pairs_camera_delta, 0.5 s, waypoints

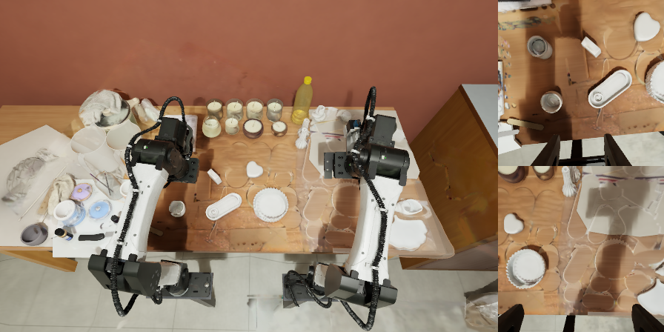R 264 2 740, 1 4 100, 100 1 -1, 94. L -183 26 801, 7 21 97, 99 8 -9, 39. Camera 948, -1 -52 -86

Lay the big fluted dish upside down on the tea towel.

L: position x=+169 y=+49 z=+114 rotation rx=-17.2 ry=+3.6 rz=+4.8 grip=-1
